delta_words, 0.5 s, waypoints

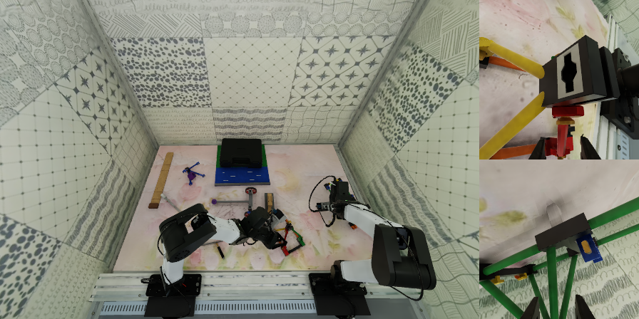R 486 800 386, 64 68 34, 1 -46 89, 29. L 170 824 246, 84 52 -11, 32 -66 -69, 29. Camera 877, -1 77 64, 100 1 0

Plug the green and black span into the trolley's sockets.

R right 6 down 19 away 6 tipnear 1 ccw 1 open 1 L right 0
